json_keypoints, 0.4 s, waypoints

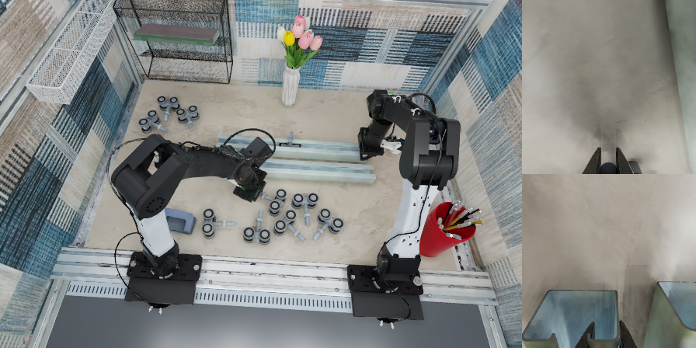R 405 -291 30, -1 0 -100, -100 1 1, 17. L 244 60 23, 13 -28 -95, 86 -44 25, 11. Camera -191 41 877, 51 1 -86, 6 -100 2
{"right": {"points": [406.1, -291.5, 150.4, 423.5, -291.2, 30.3, 386.5, -290.8, 30.6]}, "left": {"points": [227.8, 92.9, 137.2, 257.2, 53.2, 26.8, 230.7, 66.5, 19.2]}}

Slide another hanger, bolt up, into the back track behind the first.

{"right": {"points": [406.0, -291.9, 144.5, 418.8, -290.7, 24.5, 392.4, -290.7, 24.6]}, "left": {"points": [223.1, 111.7, 193.2, 250.6, 69.7, 83.8, 234.3, 79.6, 77.7]}}
